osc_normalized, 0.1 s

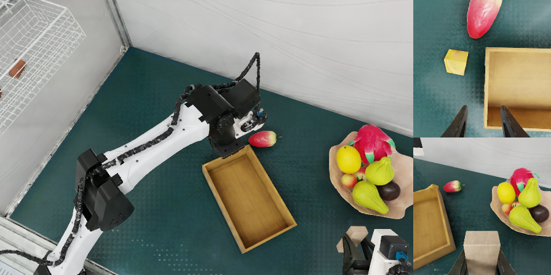R 325 -269 180, 83 34 -44, 38 -93 -1, 30. L 455 58 118, 19 -13 -97, -65 -76 -3, 39. Camera 158 -15 774, 41 19 -89, 39 -92 -2

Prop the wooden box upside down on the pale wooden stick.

[0.000, 0.000, 0.000, 0.000, 0.000, 0.000, 0.44, 0.000, 0.000, 0.005, -0.005, 0.002, -0.003, 0.16]
